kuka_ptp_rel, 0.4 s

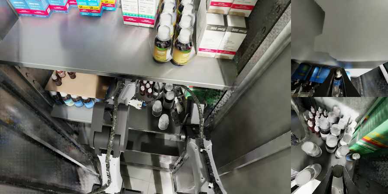R joints 3 75 45 -12 -7 -23, 372 -92 131, 73 15 -67, 38 -90 22, 23. L joints 0 117 83 -47 -24 96, 413 195 38, 14 42 -90, -99 10 -11, 19. Camera -3 9 843, 50 7 -87, 14 -99 0

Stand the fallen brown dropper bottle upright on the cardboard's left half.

R: GRIP(15.3)
L: PTP_REL {A1 1.87, A2 -8.96, A3 -6.19, A4 7.28, A5 11.73, A6 -8.25}
L: GRIP(11.4)
